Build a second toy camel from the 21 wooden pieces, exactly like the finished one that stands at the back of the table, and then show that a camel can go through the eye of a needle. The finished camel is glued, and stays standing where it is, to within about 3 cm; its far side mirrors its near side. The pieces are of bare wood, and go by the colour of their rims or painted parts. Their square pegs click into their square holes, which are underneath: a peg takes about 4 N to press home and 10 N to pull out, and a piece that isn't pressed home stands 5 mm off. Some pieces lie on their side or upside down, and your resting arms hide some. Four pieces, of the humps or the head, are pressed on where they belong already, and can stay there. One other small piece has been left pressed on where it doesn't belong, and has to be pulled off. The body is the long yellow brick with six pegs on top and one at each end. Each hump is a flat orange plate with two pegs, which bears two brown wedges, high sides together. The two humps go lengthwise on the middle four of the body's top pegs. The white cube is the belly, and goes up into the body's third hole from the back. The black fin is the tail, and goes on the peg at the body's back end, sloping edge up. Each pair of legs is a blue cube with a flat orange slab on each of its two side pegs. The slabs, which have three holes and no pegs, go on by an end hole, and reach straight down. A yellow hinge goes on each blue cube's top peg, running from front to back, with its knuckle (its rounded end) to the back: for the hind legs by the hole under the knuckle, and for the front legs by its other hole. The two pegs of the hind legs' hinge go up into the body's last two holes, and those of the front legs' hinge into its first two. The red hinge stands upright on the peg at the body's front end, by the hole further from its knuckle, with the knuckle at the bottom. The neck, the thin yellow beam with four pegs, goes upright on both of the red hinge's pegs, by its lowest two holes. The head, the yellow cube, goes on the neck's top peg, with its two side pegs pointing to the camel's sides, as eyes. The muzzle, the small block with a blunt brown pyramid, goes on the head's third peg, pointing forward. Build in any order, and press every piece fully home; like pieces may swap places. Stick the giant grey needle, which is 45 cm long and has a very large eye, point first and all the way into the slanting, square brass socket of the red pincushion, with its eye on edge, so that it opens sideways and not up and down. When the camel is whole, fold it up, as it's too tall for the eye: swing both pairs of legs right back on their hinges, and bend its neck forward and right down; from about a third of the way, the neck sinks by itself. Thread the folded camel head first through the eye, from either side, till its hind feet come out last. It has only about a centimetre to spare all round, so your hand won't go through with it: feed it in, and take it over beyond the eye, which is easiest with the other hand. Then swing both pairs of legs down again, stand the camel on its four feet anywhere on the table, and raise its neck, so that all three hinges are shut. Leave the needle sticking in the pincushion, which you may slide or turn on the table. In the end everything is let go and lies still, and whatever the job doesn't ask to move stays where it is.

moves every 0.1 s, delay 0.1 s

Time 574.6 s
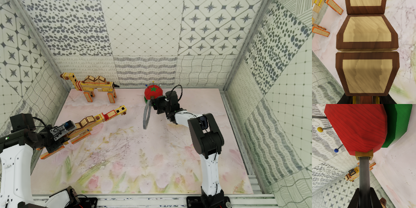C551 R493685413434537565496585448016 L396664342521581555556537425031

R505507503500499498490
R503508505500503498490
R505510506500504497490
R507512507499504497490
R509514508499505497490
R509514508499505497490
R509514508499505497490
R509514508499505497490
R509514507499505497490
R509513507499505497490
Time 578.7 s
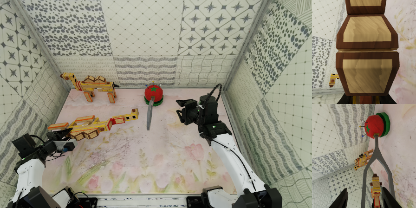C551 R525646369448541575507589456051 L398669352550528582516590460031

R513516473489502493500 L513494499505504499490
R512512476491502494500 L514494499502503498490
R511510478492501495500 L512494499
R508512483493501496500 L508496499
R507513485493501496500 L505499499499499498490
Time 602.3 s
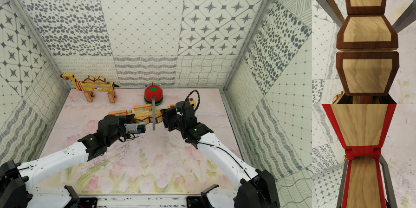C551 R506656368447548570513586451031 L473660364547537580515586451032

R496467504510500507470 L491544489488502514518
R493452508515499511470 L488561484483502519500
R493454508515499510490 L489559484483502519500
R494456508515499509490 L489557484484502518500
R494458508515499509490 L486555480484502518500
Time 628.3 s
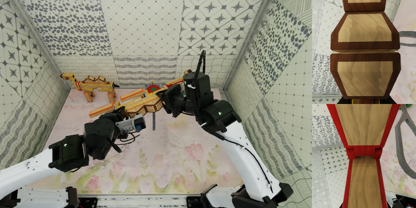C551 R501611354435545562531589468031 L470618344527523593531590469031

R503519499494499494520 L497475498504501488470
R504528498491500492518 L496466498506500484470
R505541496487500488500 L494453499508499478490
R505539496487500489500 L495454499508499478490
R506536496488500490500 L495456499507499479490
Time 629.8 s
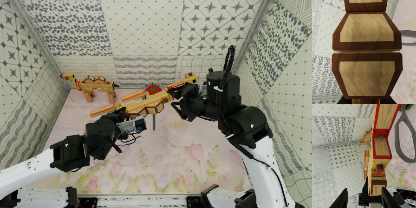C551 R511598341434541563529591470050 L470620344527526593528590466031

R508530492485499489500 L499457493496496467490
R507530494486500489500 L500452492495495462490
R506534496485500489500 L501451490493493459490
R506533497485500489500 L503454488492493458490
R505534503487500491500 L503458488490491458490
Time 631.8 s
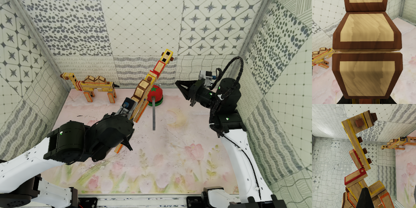C551 R518602368420495559503599514000 L474617334524550583587527458031

R506523541512493500500 L499472500505497487490
R507525541511494499500 L499472500505497487490
R506527539509495497500 L498471500506497487490
R506527537506496497500 L498472500506497487490
R506523529502497497500 L498472500506497487490
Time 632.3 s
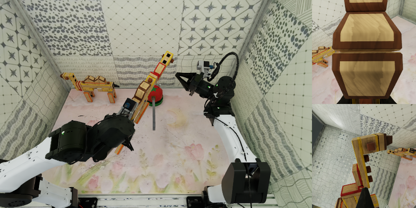C551 R519604380414482548502593537000 L474617334524551582586527458031

R505519525501498497500 L498472500505497488490
R505519525499499497500 L498473501505497488490
R505522528497500497500 L498473501505497488490
R506528528494501498500 L498472501506497487490
R504530527491502498500 L498472501506496488490
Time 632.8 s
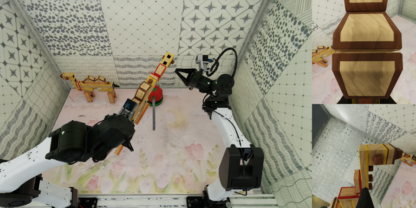C551 R519601383412478542502587550000 L474618334525552582586527457031

R502529526490502498500 L498472501506496488490
R500527526490503498500 L498472501506496488490
R497528527489502498500 L498472502506496488490
R498532528488503498500 L498472502506496488490
R499534528486503499500 L499472502506497488490
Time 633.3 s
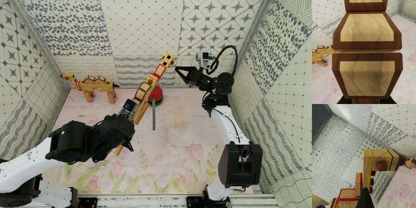C551 R519600384411478541504584554000 L474618334524553581586527457031

R500535527485503499500 L499472502506497488490
R501534527485503500500 L499472502506497488490
R502534526485503500500 L499471502507496488490
R502534526485503500500 L498471502507496488490
R502533525485503500500 L498472502507496488490
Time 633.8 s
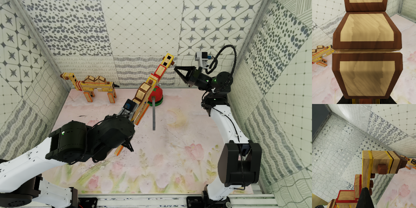C551 R518600384411478540504584554000 L474618333525553581586527456031

R502533525485503500500 L498472503507496488490
R502533525485503500500 L497472504507496488490
R502533525485503500500 L497472503507496488490
R502532525485503500500 L497472503507496488490
R502530523486503500500 L497472503506496488490
R501523516489502500500 L497472503507496488490
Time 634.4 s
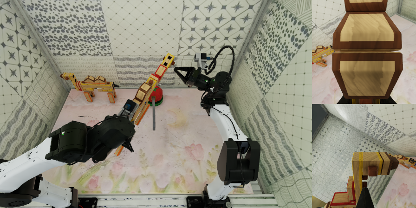C551 R518605388412480542504587549000 L474618333525553581586527456031

R501516510491502500500 L497472503507496488490
R501514509492502499500 L497472503507496488490
R501514509492502499500 L497472503506496488490
R501514509492502500500 L497472503506496488490
R501512508493502500500 L496473503506496489490
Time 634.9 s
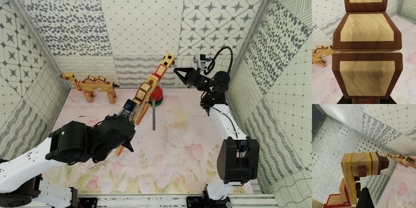C551 R518605389412481543505587548000 L475618333526552581586526456031

R501512508493501500500 L496475503506496490490
R501512508493501500500 L496476503506496490490
R501512507493501500500 L496476503506496490490
R500512507493501500500 L496476503506496490490
R501512507493501500500 L496477503506496491490
R501512508493501500500 L496477503506496491490
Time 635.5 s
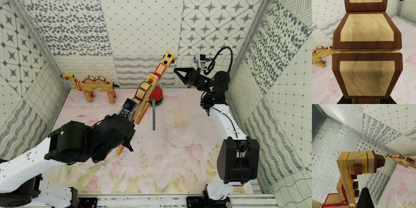C551 R518605389412481543505587548000 L475617333526551582587525457031

R501512508493501500500 L496478503505496491490
R500512507493501500500 L495480502504497492490
R501512507493501500500 L495482502504497493490
R501512508493501500500 L496483502504498493490
R501512508493501500500 L496484502504498494490
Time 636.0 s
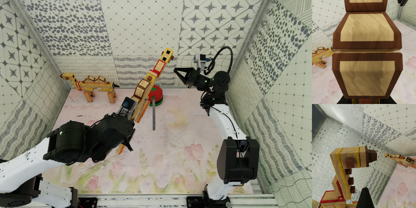C551 R518605389412481543505587548000 L475615334526550583588524458031

R500512507493501500500 L496484501503498494490
R501512507493501500500 L495485501503498494490
R501512508493501500500 L495485501503498494490
R501512507493501500500 L495486501503498495490
R501512507493501500500 L495486501503498495490
R496507508495501500500 L495486501503498495490
R491502508497501500500 L496487501503498495490
R487498509498501500500 L496488501503498495490
R486497510499501500500 L497489501502499496490
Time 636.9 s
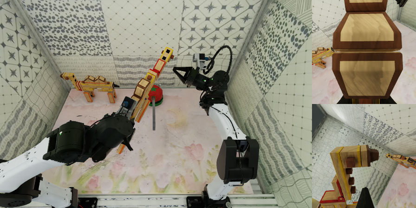C551 R516603388411479542504586551000 L475615334526549583588523459031

R485502515496502500500 L497490500502499496490
R485508518494502500500 L498491500502499496490
R486512519492502499500 L498491500502499497490
R489514519491503499500 L498492500501499497490
R491514517491503499500 L498492500501499497490
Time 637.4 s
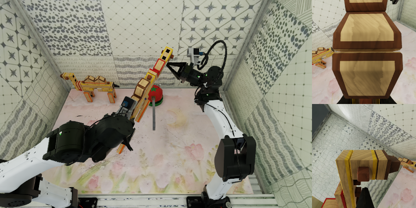C551 R509599390411477540503583555000 L475615334526549583588523459031

R492513516491503499500 L498493501501499497490
R492514515491502499500 L499495501
R493514516491502499500 L499496500
R493515516492502498500 L499496500
R493515516492502498500 L499497500
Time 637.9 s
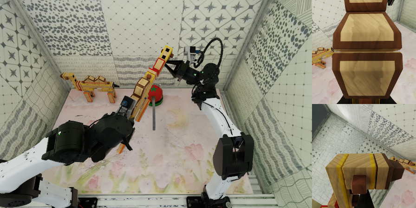C551 R506597391411477540503584555000 L475614334527548583588522459031

R495516514492502498500 L500497500
R497516512492502499500 L499497500
R499517511492502499500 L499497500
R499517511492502499500 L499497501
R499517511492501498500 L499497501
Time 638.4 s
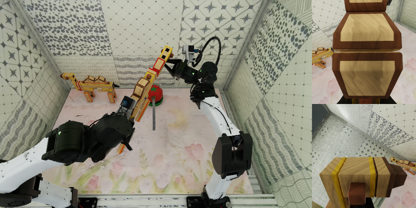C551 R505597392412477541503584555000 L475614334527548583588522459031

R499517510492501498500 L499497501
R499517510492501498500 L499497500
R499517510492501498500 L500497500
R499517510492501499500 L499497501
R499516510492501499500 L499497501
R499516510492501499500 L499497500
R499516510492501499500 L499497500
R499516510492501499500 L499497501
R499516509492501499500 L499497501
R499515509492501499500 L499497500
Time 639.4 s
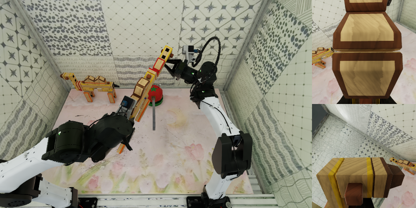C551 R505598393412478542504585553000 L475614334527548583588522459031

R500512506494501499500 L499497500
R500509504496500499500 L499497501
R500508504496500499500 L499497501
R500507503497500499500 L499497500
R500507503497500499500 L499497500
R500507503497500499500 L499497501
R500507503497500499500 L499497501
R500507503497500499500 L499497500
R500507503497500499500 L499497500
R500507503497500499500 L499497501
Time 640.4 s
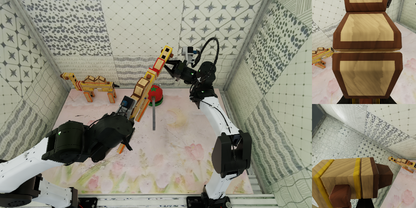C551 R505600394412480543504586550000 L475614334527548583588522459031

R500506502 L499497501
R500504502 L499497501
R500502501 L499497500
L499497500
L499497501
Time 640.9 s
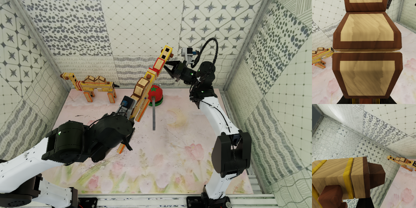C551 R505601395412481543505587548000 L475614334527548583588522459031

L499497500
L499497500
R502493498504500500500 L499498500501500500490
R503487496507500500500
R502482492507500500500 L499498500
R501479489506500500500 L499497500
R502477489505500500500 L499497500
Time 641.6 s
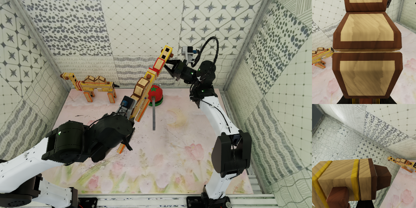C551 R505599394412480543505586551000 L475614334527548583588522459031

R505473490503500500500 L499497500
R505470488 L499497500
R505468486 L499498500
R504470484
R504469482 L499501498
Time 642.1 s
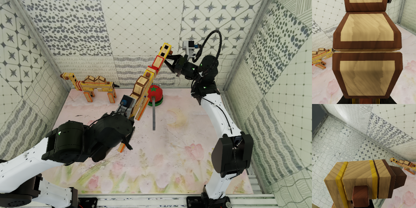C551 R505592393411480542505585552000 L475613334527546585589521460031

R503467479 L499502498
R503464474504500501500 L499504498
R501461469505500501500 L498505498498501503490
R501459465506500501500 L498506499498501503490
R500457460507500501500 L498506499498501503490
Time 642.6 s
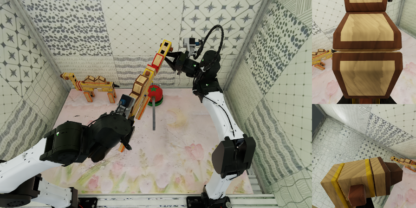C551 R505588392412483544506588547000 L475612334528545585590520460031

R497458456508499501500 L498507500498501504490
R493461454508499501500 L499507500498501504490
R492465454508499501500 L499508500498501504490
R489473452507499501500 L500508499498501504490
R485481448506497501500 L501508499498501504490
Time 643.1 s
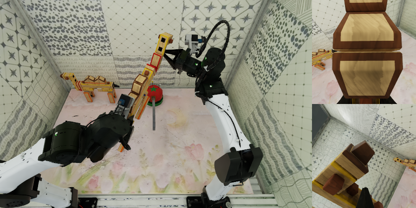C551 R504579383414480546507586550000 L475611334528545585590519461031

R487488457504496500500 L501509500498501504490
R490495470502496499500 L502507500498501503490
R500495493 L502507500498501503490
R508494507 L502507500498501503490
R513495504 L502507500498501503490
